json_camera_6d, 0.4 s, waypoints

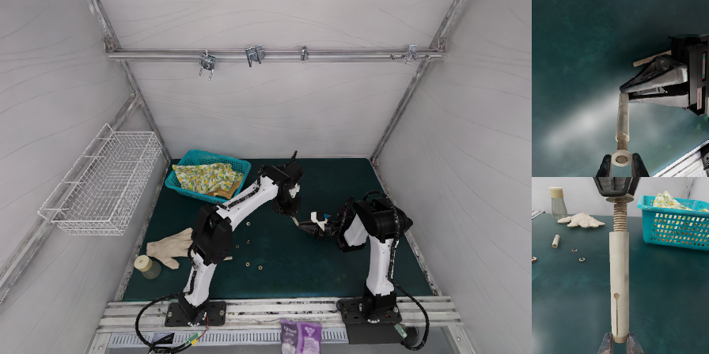R 145 204 909, -99 -5 16, 14 -80 59, 10. L 99 144 836, 32 60 73, 88 10 -47, 14. Camera 882, 1 -65 -76
{"right": {"position": [0.145, 0.204, 0.909], "rotation": [-0.099, -0.604, -0.791, 0.136, -0.795, 0.591], "gripper": 0.010}, "left": {"position": [0.099, 0.144, 0.836], "rotation": [0.352, -0.797, 0.491, 0.878, 0.099, -0.469], "gripper": 0.014}}

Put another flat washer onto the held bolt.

{"right": {"position": [0.145, 0.205, 0.909], "rotation": [-0.099, -0.605, -0.790, 0.136, -0.794, 0.592], "gripper": 0.000}, "left": {"position": [0.100, 0.147, 0.840], "rotation": [0.349, -0.794, 0.498, 0.881, 0.097, -0.463], "gripper": 0.000}}
